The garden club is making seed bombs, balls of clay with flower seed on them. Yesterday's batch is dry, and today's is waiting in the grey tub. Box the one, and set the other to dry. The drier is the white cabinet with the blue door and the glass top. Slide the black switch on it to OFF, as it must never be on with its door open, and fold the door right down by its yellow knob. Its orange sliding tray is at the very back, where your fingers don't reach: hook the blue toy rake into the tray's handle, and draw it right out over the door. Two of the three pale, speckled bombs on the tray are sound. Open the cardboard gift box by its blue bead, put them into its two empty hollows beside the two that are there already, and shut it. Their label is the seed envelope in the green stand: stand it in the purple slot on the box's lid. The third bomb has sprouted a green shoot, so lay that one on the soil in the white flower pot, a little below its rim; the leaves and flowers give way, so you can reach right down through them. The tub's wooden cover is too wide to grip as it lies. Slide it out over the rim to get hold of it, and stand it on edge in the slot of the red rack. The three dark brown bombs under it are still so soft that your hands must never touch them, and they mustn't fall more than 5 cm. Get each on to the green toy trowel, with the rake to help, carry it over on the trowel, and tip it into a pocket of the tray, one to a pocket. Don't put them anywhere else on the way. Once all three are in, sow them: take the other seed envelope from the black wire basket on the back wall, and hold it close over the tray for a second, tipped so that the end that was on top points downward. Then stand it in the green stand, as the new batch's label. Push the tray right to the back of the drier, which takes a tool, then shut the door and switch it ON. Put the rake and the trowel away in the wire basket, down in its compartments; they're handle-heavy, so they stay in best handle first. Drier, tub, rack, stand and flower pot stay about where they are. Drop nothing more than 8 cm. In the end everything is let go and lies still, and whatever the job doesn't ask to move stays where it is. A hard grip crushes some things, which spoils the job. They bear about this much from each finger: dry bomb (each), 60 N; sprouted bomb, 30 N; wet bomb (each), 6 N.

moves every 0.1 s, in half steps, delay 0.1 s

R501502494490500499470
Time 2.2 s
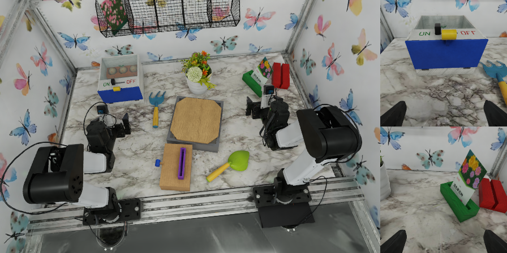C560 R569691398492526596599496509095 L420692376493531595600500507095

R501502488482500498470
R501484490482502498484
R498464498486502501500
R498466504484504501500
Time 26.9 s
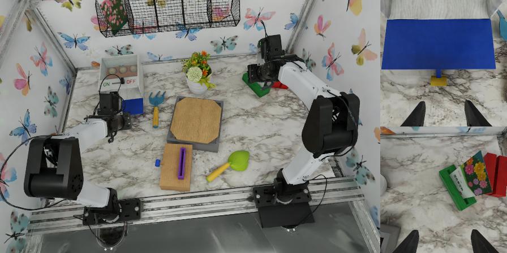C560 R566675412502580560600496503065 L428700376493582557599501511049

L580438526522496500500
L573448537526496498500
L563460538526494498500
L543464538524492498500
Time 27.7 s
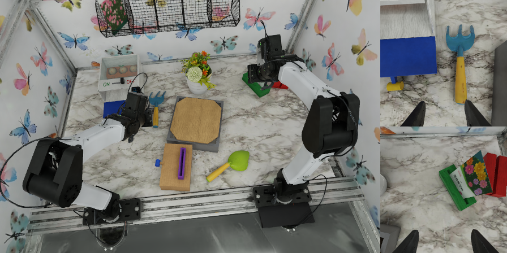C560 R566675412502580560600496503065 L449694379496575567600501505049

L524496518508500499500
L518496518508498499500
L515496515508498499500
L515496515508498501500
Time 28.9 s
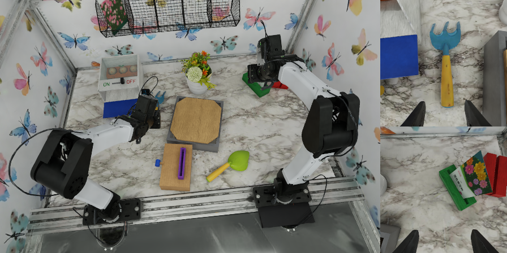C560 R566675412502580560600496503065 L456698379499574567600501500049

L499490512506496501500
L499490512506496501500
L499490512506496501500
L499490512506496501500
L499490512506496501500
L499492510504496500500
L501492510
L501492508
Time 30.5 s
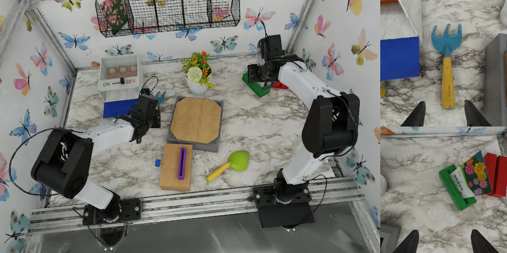C560 R566675412502580560600496503065 L456697380498573568600502501049

L502496504
hold
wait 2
L506516519506500497500
L512530539511498495500
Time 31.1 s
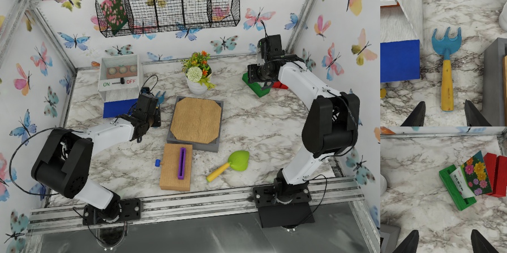C560 R566675412502580560600496503065 L456697381497572569600501502049

L512552541509498495500
L509556533506498497500
L506532523506500497500
L503526514506500497500
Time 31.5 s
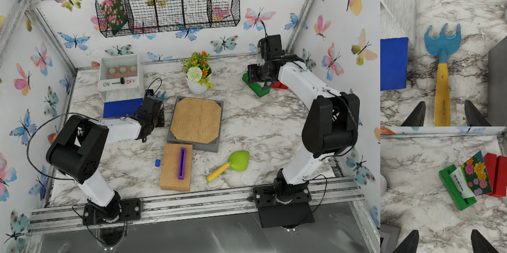C560 R566675412502580560600496503065 L458706386498572570600501502049

L499526506
L496532500
L491536491498500502500
L491532489
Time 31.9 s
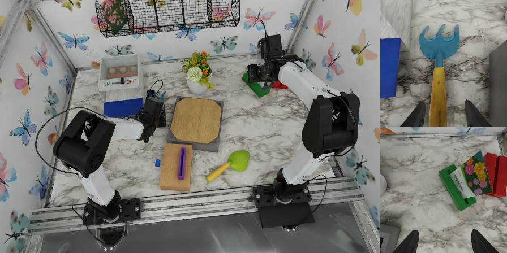C560 R566675412502580560600496503065 L459709388499570572600500502049

L491528489496500502500
L489530487
L489530485494500503500
L487532485494500503500
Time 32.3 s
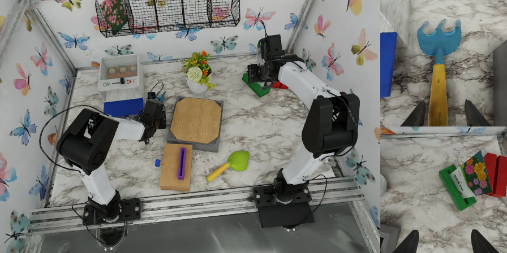C560 R566675412502580560600496503065 L459711388498570571600500502049

L489528485494500503500
L489522485
L489518487
L489514487
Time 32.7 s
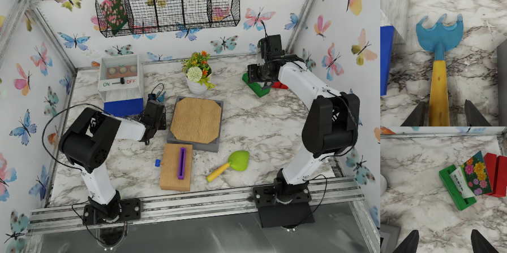C560 R566675412502580560600496503065 L459713387498571570600501502049

L489516487
L489516487
L489516487
L489516487
L489516487
L491512489
L494506495
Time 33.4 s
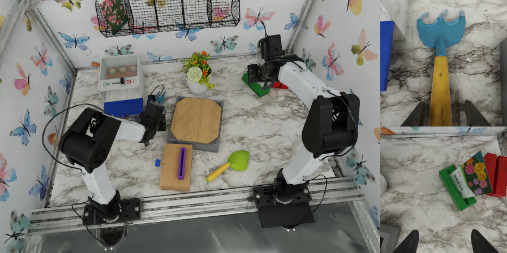C560 R566675412502580560600496503065 L458715386498572570600501502049

L496502500
L496502500
hold
hold
hold
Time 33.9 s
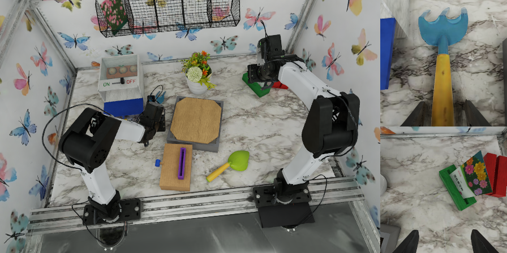C560 R566675412502580560600496503065 L458715386497572569600501503049

L500502498500500500460
L502502500500500500460
L502500500500500500470
L502500500500500500476
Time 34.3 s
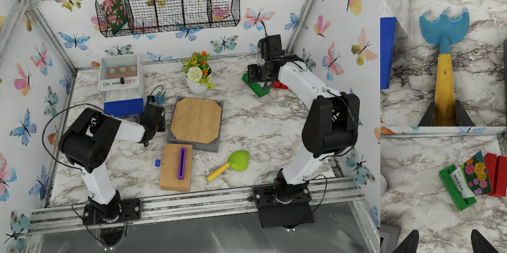C560 R565675412502580560600496503065 L458715386497572569600501503024

L502500500500500500476
L502500500500500500476
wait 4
L494482473494498503490
L489464445487496507490
L487436428487496507490
L489416423489494505490
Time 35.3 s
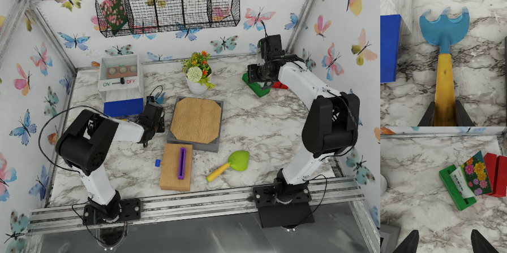C560 R565675412502580560600496503065 L457713382495574567600503503024

L488410416496492504490
L483420404496492504490
L475438397494494503490
L467452399494494503490
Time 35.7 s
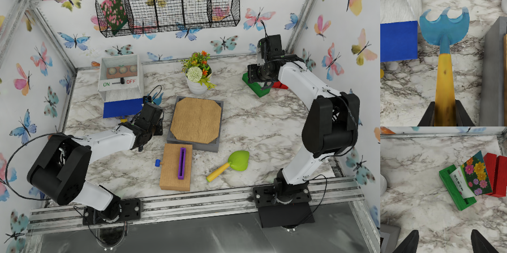C560 R565675412502580560600496503065 L458699371496574567600503503024

L467470421494494503490
L447480439494496503490
L426484455494496501490
L435486466
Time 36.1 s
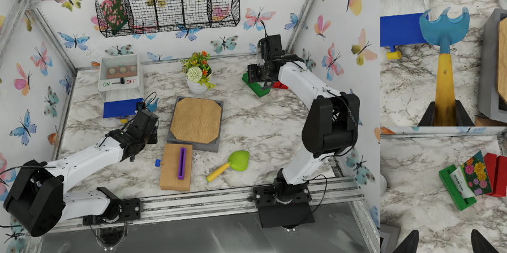C560 R565675412502580560600496503065 L453693360495575566600503505024

L433488482496498498490
L440494492496502498490
L442500497
L454496496498502500490
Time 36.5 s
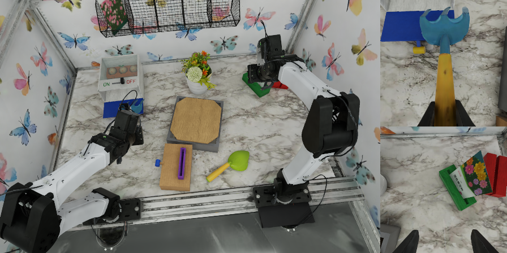C560 R565675412502580560600496503065 L440692358491576564599502512024

L468492495500502498490
L472492497502500498490
L474492496502498498490
L480492496502498498490
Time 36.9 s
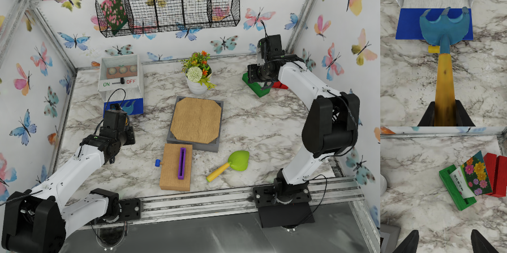C560 R565675412502580560600496503065 L433693358489577562599502515024

L486490499
L486490499504500498490
L486488499504498498490
L486488499
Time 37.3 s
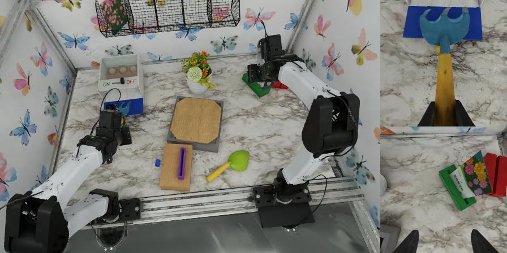C560 R565675412502580560600496503065 L429693357487578561598503518024

L488486499
L494486499
L500486500504502498490
L504488500504502498490
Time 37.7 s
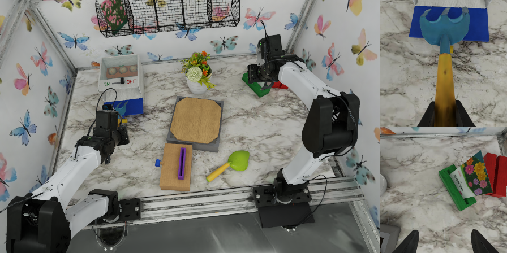C560 R565675412502580560600496503065 L427693357486578561598503520024

L504488500504502498490
L504488500504502498490
L504488500504502498490
L504488500504502498490
L504488500504502498490
L504488500
L504490500
L504494500
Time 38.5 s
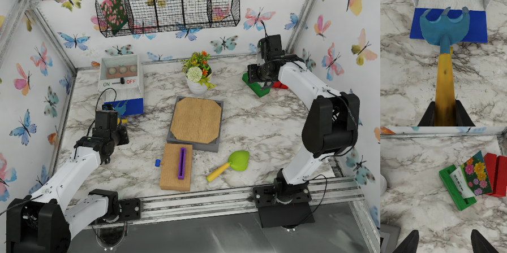C560 R565675412502580560600496503065 L427692357486577562598502520024

hold
hold
hold
L500494522506502499490
L500490542508504499490
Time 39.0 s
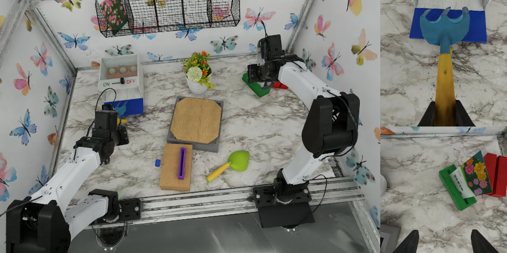C560 R565675412502580560600496503065 L427692357486577562598502519024

L499490556508504499490
L496488564510502499490
L495480570512502499490
L495480570514502499490
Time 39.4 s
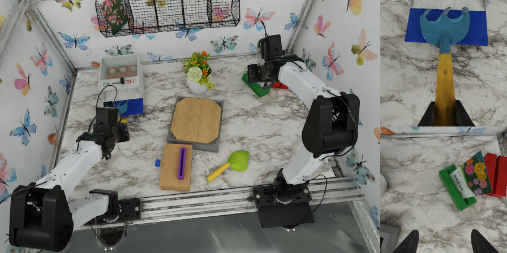C560 R565675412502580560600496503065 L427694362488578561598501518024

L493480572512502499490
L493482574510502499490
L493482576510502499490
L493482578510502501490
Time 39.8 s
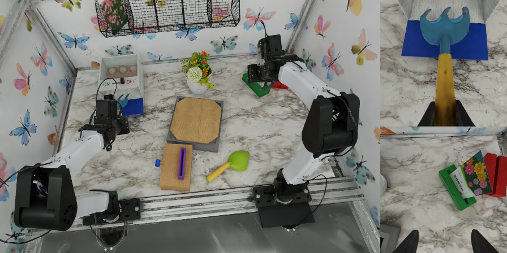C560 R565675412502580560600496503065 L426694370488578562598501518024

L491484575508500501490
L491486575508500501490
L489486575508500501490
L489488573506500501490
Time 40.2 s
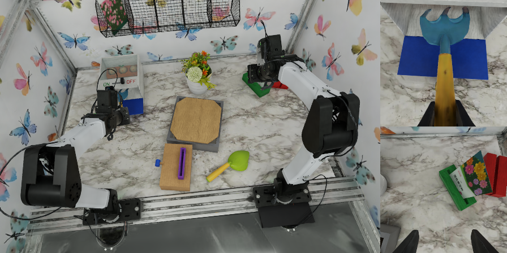C560 R565675412502580560600496503065 L425694379488578562598501518024

L489490573506500501490
L489490573506500501490
L490492569506500501490
L490494565
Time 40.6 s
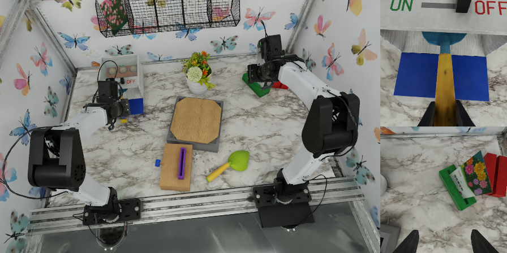C560 R565675412502580560600496503065 L424694389488578562598501518024

L491494553
L492494539
L491496529
L494498520502500500490
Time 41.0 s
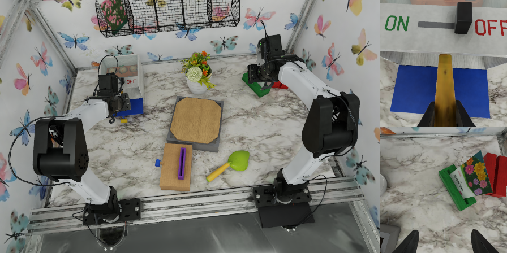C560 R565675412502580560600496503065 L423694395488577562598501518024

L495502514498500500490
L495508512492500497490
L495514508484500497490
L495520506480500498490
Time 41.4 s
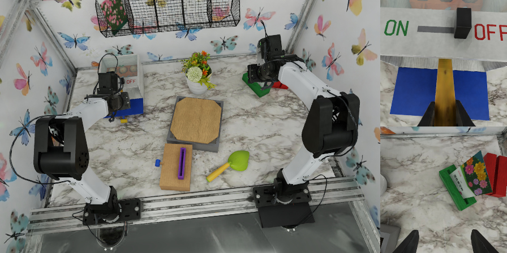C560 R565675412502580560600496503065 L423693396488578561598501518024

L496522504478500498490
L495518506482500498490
L495516510486500499490
L493512513490500499490
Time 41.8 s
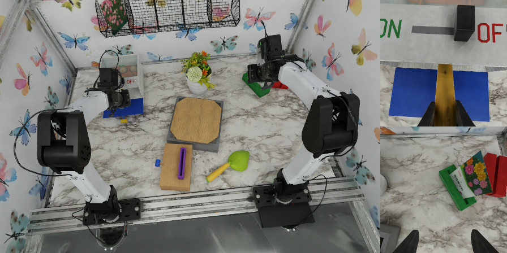C560 R565675412502580560600496503065 L423694397489583555598501518024

L493512509492500499490
L493512505
L494510501
L494510501
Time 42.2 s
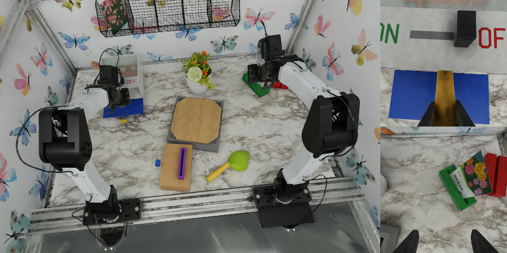C560 R565675412502580560600496503065 L423695399489584554598501518024

L494512501
L494510501
L494510501
L496510502
L494510501
L494510501
L496510502
L496510502
L494510501
L494512501
L496510502
L496510502
L494510501
L494510501
L496512502
L496510502
L494510501
L496510502
L496510502
L496510502
L494510501
L497512492
L498514482
L501516470
L500518458
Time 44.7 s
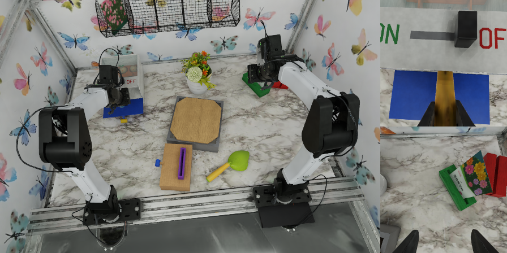C560 R565675412502580560600496503065 L423695399490584554598501517024

L504516440494498499490
L505514430494498499490
L507512424494498499490
L507512424494498499490
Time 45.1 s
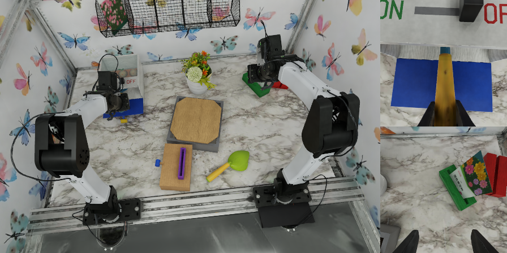C560 R565675412502580560600496503065 L423696392490584554598501517024

L507512426494496499490
L509512428494496499490
L509514427494496499490
L507514424494496499490
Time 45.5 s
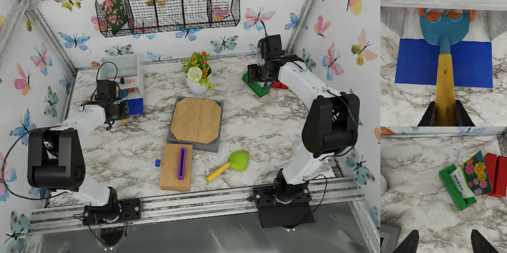C560 R565675412502580560600496503065 L424696382490584554598501517024

L507514422492496499490
L507514422492496499490
L507516422492496499490
L505516422492496501490
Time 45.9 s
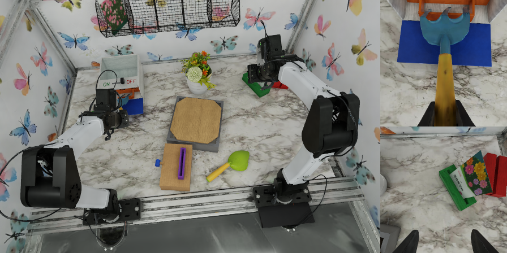C560 R565675412502580560600496503065 L425695372490584554599501517024

L505518422492496501490
L503518422490494501490
L503520420490494501490
L504520418490494501490
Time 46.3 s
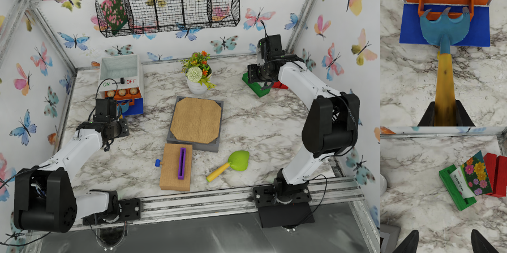C560 R565675412502580560600496503065 L427695363490584554599501517024

L501520420490494501490
L501520424490494501490
L498520432490494501490
L498520438490494501490
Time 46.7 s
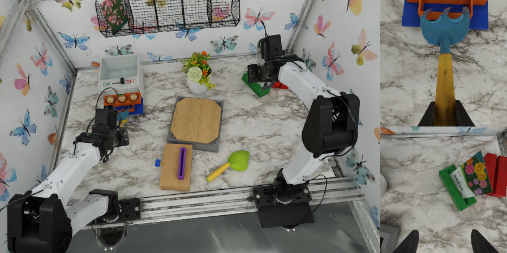C560 R565675412502580560600496503065 L428695354490583554599500517024

L497520442488494503490
L495520443488494503490
L495520443490494503490
L495520441490494503490
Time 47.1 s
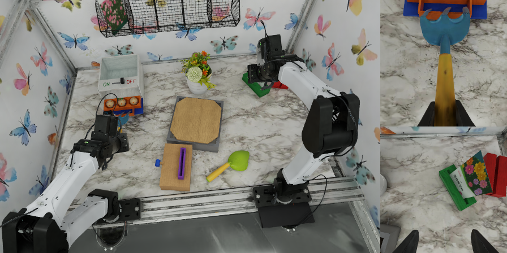C560 R565675412502580560600496503065 L429694348490583554599500517024

L497518445490494503490
L496520451490496503490
L494524461490496503490
L492522473490496501490
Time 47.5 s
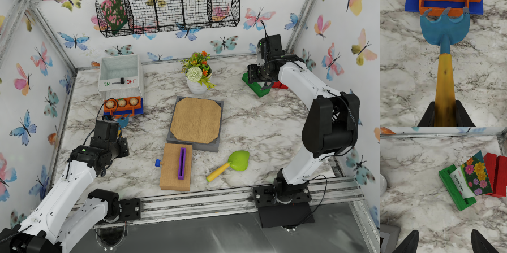C560 R565675412502580560600496503065 L430693343491583556599500517024

L494520483490496503490
L495518489492498501490
L495508506
L494498518
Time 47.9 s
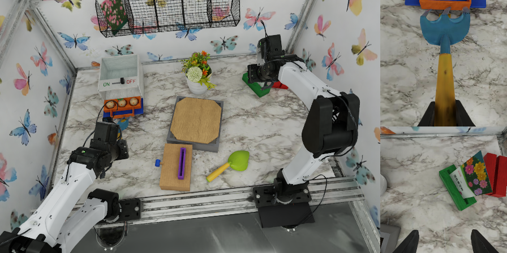C560 R565675412502580560600496503065 L430694341491584554599501517024

L494490524500498502490
L493476531506498503490
L494464526514498503490
L492458517518496504490
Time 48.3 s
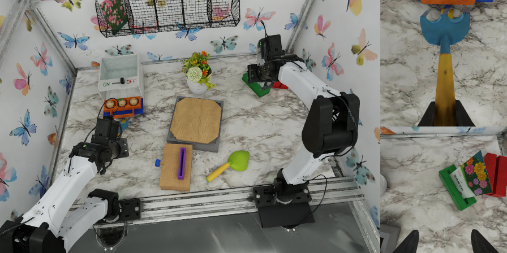C560 R565675412502580560600496503065 L429695343489586550598502518024

L488454503520494506490
L485450493521490508490
L496436476529494507490
L510428461534500503490
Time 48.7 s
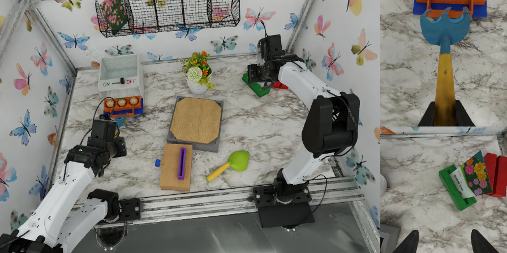C560 R565675412502580560600496503065 L429689342488581557598502518024

L505446466524500502490
L492472481512492501490
L482494494500488504490
L486500499500490504490
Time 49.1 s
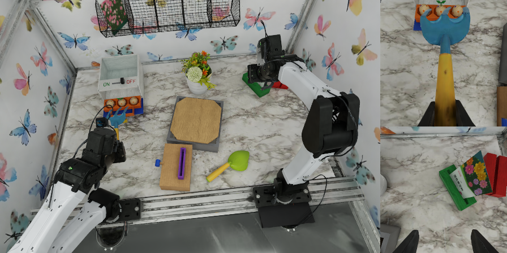C560 R565675412502580560600496503065 L431681338491573568599499514024

L490496501502492502490
L492494503502492502490
L492494503502494502490
L491494505502494502490
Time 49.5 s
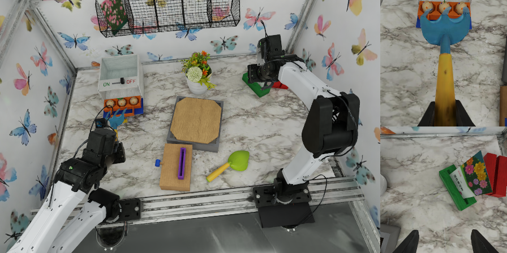C560 R565675412502580560600496503065 L431681337490574567599500516024

L493492505504494502490
L493492505504494500490
L493492505504494500490
L493492505504494500490
L495492506504496500490
L495492506504496500490
L495492506504496500490
L495492506504496500490
L495492506504496500490
L495492506504496500490
L495492506
L495494506
L498494504
L500494504
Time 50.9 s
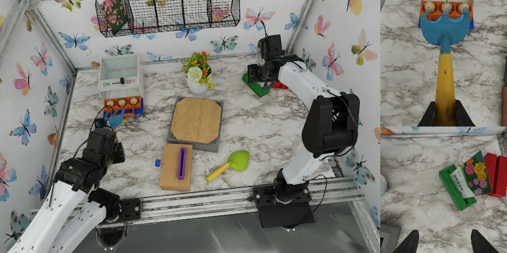C560 R565675412502580560600496503065 L430681337488574567599501517024

L500494504
L500494504
L502494504
L519490528508500499490
L537486552514500495490
L553482573519502494490
L542480564521500492490
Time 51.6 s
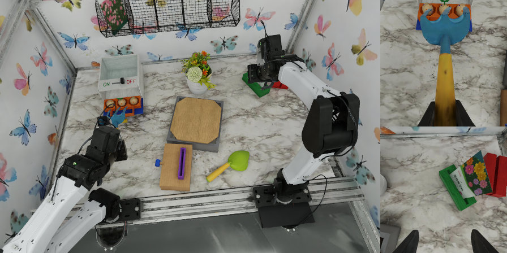C560 R565675412502580560600496503065 L432682341488573567599501516024

L548480565519502492490
L556484565517508494490
L561488562514510495490
L564498566510512497490
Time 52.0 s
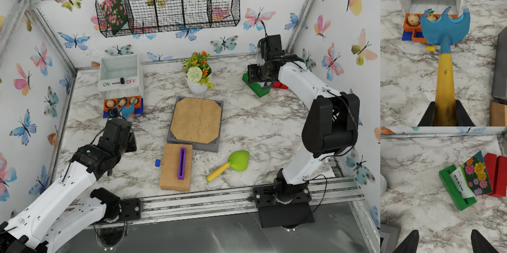C560 R565675412502580560600496503065 L440682349491571570599500513024

L566496566512512497490
L566490568514512495490
L566494572514512495490
L561502576512512497490
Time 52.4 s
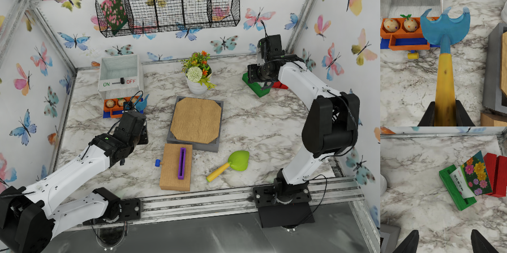C560 R565675412502580560600496503065 L448686358494571570600500508024

L552502567510512497490
L546512571510514497490
L539518574511514495490
L534516563510512497490
